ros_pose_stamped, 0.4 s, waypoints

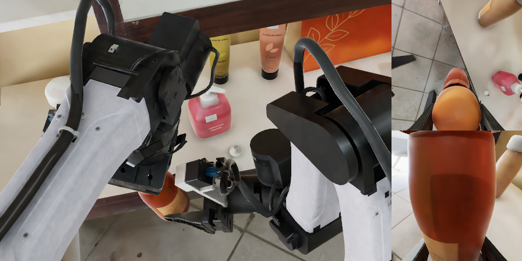R 256 36 50, 33 91 -24, 94 -30 18, 57. L 238 68 196, 29 17 -94, 89 -42 19, 52. Camera -114 33 759, 56 -7 -82, -22 -97 -7
right_pose: {position: {x: 0.2562, y: 0.0362, z: 0.0500}, orientation: {x: -0.601, y: -0.508, z: -0.536, w: 0.306}}
right_gripper: {position: 0.0570}
left_pose: {position: {x: 0.2380, y: 0.0679, z: 0.1957}, orientation: {x: 0.825, y: 0.539, z: 0.167, w: 0.009}}
left_gripper: {position: 0.0517}

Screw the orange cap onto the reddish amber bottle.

right_pose: {position: {x: 0.2563, y: 0.0362, z: 0.0502}, orientation: {x: -0.601, y: -0.508, z: -0.536, w: 0.306}}
right_gripper: {position: 0.0170}
left_pose: {position: {x: 0.2378, y: 0.0684, z: 0.1906}, orientation: {x: 0.825, y: 0.540, z: 0.169, w: 0.013}}
left_gripper: {position: 0.0112}
